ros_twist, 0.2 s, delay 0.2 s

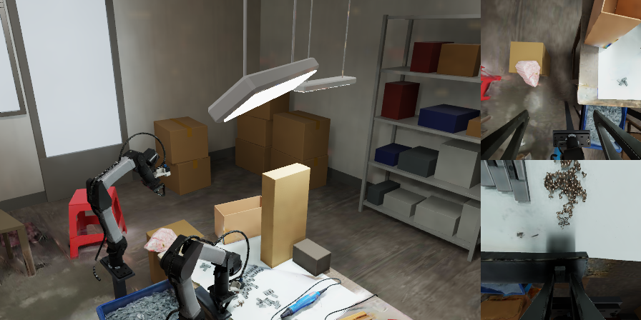R 178 -264 28, -5 0 -100, -3 -100 0, 24. L 276 354 296, 46 0 -89, -2 -100 -1, 93. Camera -526 -1172 1089, 62 70 -35, 75 -67 0

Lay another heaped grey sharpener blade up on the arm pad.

right_twist: {linear: {x: 0.038, y: 0.073, z: 0.085}, angular: {x: -0.01, y: -0.03, z: -0.23}}
right_gripper: {position: 0.024}
left_twist: {linear: {x: 0.000, y: 0.000, z: 0.000}, angular: {x: 0.00, y: 0.00, z: 0.00}}
left_gripper: {position: 0.093}
